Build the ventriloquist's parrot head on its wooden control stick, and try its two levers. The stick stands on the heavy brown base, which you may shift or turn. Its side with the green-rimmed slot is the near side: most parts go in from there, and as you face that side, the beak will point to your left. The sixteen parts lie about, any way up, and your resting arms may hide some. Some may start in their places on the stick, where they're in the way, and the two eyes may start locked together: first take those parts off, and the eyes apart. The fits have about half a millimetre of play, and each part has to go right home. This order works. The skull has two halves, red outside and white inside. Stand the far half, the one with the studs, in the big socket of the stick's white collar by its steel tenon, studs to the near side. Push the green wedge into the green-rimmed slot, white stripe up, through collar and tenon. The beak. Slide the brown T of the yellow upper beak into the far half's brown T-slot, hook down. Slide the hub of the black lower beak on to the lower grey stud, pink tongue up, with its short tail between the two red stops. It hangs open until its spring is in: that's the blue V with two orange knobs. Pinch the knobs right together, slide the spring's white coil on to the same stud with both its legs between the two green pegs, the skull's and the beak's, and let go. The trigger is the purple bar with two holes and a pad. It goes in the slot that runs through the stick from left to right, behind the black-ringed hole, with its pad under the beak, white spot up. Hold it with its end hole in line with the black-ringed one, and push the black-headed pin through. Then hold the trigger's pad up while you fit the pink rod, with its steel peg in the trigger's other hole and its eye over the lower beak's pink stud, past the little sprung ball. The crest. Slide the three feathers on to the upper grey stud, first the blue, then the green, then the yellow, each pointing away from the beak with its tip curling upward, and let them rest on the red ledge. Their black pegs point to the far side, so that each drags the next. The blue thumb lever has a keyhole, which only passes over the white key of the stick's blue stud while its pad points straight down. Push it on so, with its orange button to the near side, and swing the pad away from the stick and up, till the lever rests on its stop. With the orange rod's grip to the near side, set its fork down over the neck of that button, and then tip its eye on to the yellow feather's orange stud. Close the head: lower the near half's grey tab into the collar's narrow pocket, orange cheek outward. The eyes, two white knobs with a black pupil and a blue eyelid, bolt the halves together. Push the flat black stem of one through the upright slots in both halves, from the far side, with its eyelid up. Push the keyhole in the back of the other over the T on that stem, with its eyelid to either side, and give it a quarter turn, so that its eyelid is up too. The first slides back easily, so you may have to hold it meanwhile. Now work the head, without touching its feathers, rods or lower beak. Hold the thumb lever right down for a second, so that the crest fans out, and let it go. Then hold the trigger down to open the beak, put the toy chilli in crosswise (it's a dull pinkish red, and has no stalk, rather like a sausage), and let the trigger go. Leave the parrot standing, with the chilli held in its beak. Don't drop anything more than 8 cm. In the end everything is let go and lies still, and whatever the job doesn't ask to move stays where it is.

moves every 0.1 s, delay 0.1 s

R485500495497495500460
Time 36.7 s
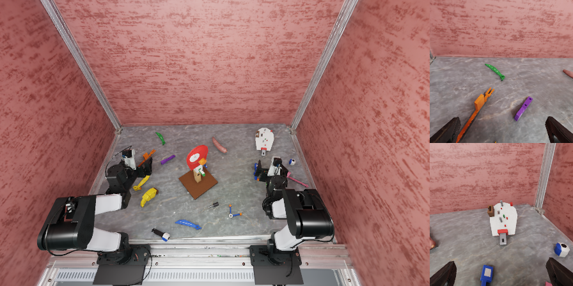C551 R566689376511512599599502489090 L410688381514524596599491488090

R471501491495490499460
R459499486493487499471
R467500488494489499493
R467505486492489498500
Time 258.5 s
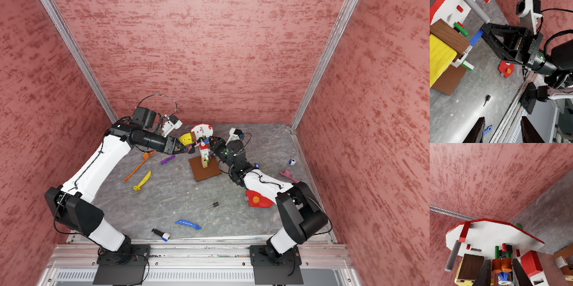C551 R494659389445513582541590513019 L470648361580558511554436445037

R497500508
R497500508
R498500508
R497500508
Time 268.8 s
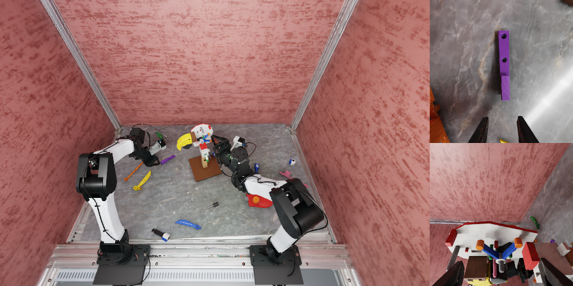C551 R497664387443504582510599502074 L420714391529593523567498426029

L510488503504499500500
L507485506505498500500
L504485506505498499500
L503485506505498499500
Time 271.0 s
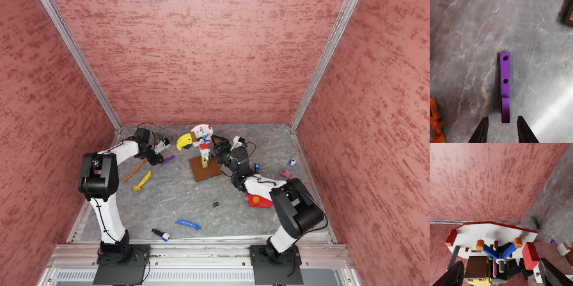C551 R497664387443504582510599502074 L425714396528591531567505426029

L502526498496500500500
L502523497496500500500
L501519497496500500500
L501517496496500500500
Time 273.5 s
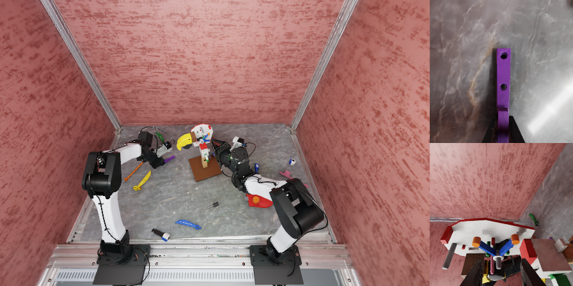C551 R496665386439507579512599500035 L426720393527592528567502426010

R499512477488487498500 L507456489523500507492
R499513476487486498500 L506460495524499507492
R500516475485486498500 L504467499523498506492
R500516475485486498500 L503471497522498506492
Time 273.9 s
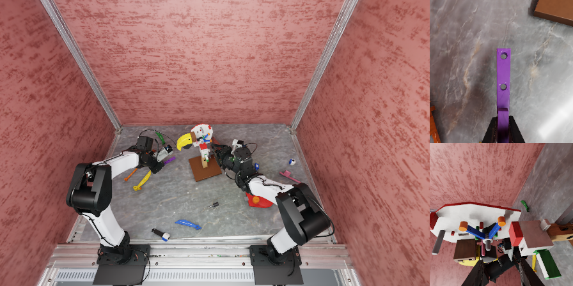C551 R496669380431516571515599492034 L429711385522588541565518426010

R500514475485488499500 L506471490521498507492
R500512476486489499500 L509469483522497508492
R500511478487490499500 L510469479521497508492
R501510479488490499500 L511469478522496508492
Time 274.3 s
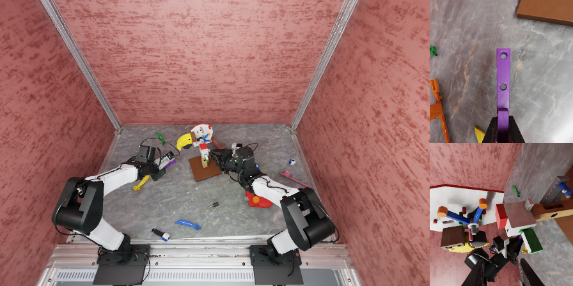C551 R496672375424524561517597484034 L431708378517584551562531428010

R502509479488491500500 L511469479522495508492
R502507480489491500500 L511470482521495507492
R504505477488490500500 L514469484522494506492
R505506474487489500500 L516468485523494505492
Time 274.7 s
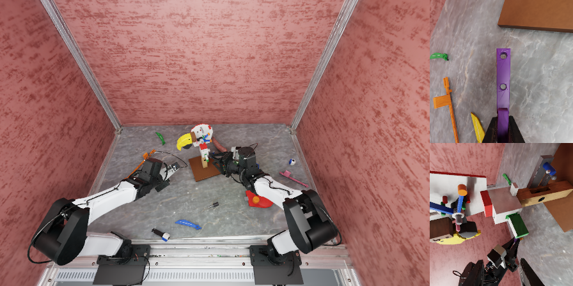C551 R496675370419531550520595474034 L439702364511575565556549434010

R505505473487488499500 L517469487522494504492
R505504472487488499500 L519468489522494502492
R505503472486487500500 L522467492523494501492
R505500473487487500500 L526466491523494500492
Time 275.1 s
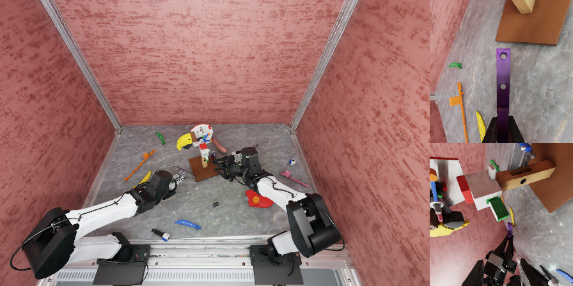C551 R498679363415537538524590464034 L448697357508564576551563441010

R505498471486486500500 L528470491520496499492
R505497467484484501500 L528475492516498498492
R506497465484484501500 L529481493513499498492
R506497466484484500500 L531481493511501497492
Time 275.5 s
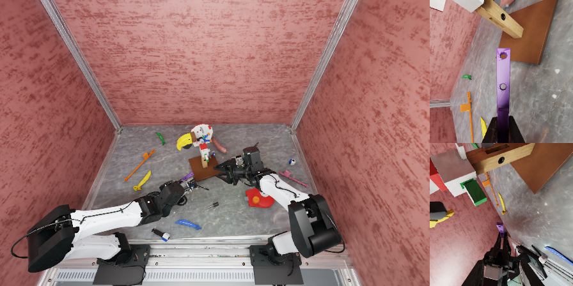C551 R500681356412542522529585455034 L458694350510554584545572448010

R504497473488487500500 L524479499510499495492
R500496482494489500500 L523477501510499495492
R498499489497491500500 L523478501510499495492
R497500494500492500500 L524480500509500496492
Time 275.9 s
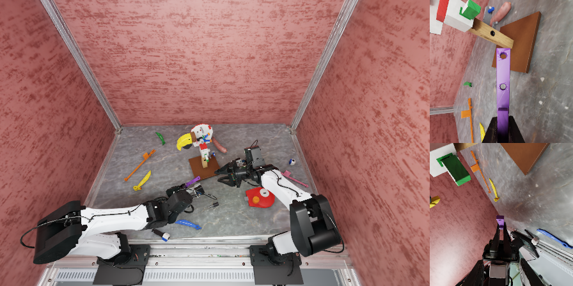C551 R501680351411544510534581452034 L465694347513551585542575449010

R497497496500494500500 L519481501507499496492
R495496496500494501500 L515480503507498495492
R494496495499495501500 L514480504507498495492
R494498495498496501500 L514482502507499496492
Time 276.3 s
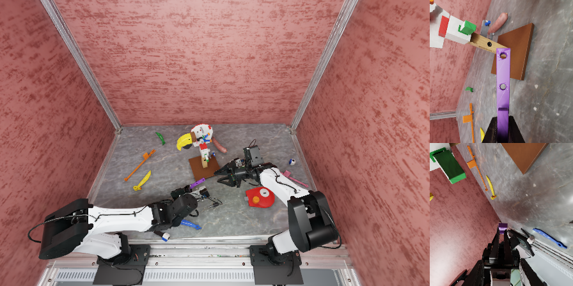C551 R501681351411545506537581455034 L471693345515548587539578450010

R494498495497496501500 L514483503506499496492
R493498495498496501500 L514482503506499496492
R492498495498496501500 L514482503506499496492
R492497495498496501500 L514482502506499496492
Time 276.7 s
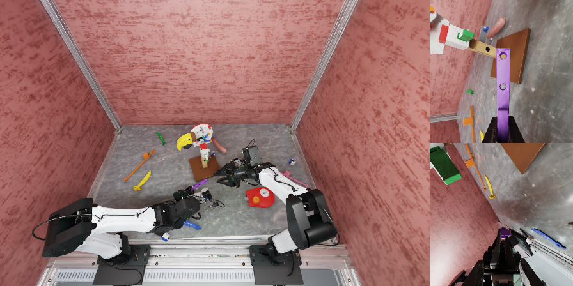C551 R500682351411545505538581455034 L473693344516547587537579451010

R493496496499496501500 L512483503506499496492
R494495497499497501500 L509483505505498496492
R495494498499497501500 L507483506505498496492
R496493498 L506483506505498496492
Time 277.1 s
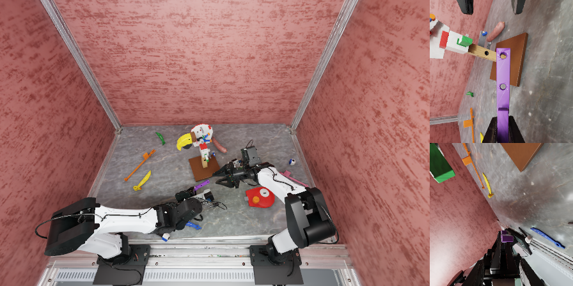C551 R499683350411545503539580455034 L475693343517546587537579451010

R496493498 L505484506505498496492
R497494497 L505484506505498496492
R497496496 L505486505504498497492
R498498496 L503491503503499498492
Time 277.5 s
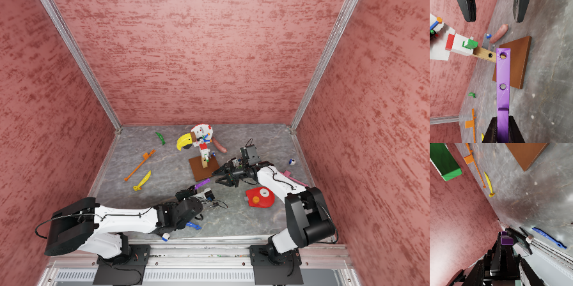C551 R498682350411545503539581457034 L476690344517543589539580454010

R499500497 L501496501
hold
L499502499
L499502499
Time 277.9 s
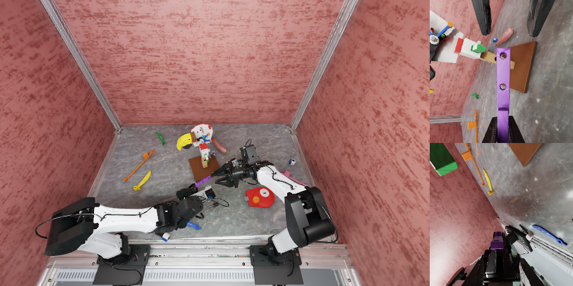C551 R498682349411545501540580455034 L477688345517540590541580456010

L499503499
L499503499
L499503499
L499503499
L499502499
L499502499
L499502499
L499502499
L499502499
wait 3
R494502501498498501500
R489504501496496502500
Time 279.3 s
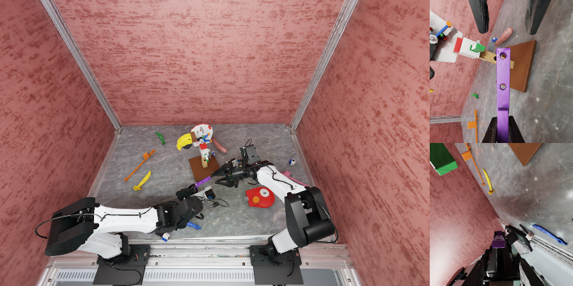C551 R498682349410545500540580455034 L477689344517541590540580456010

R489504501496497502500
R489504499497497503500
R490502499498498503500
R489503499497498502500
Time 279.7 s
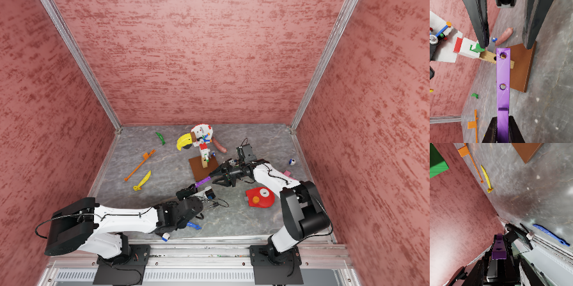C551 R495683350410544497540579454034 L477689344517541590540580456010

R492503499497499501500
R492502500
R493501500
R491502500
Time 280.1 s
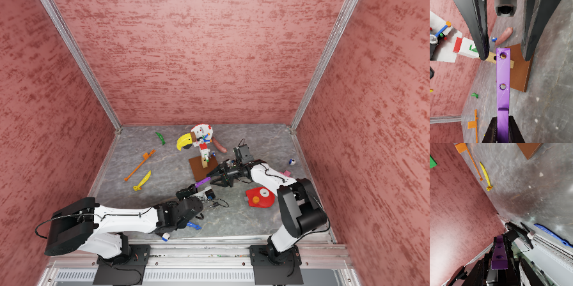C551 R492684349410543494540579454034 L477689344517541590540580456010

R491504500
R494504501
R498505501
R501505501
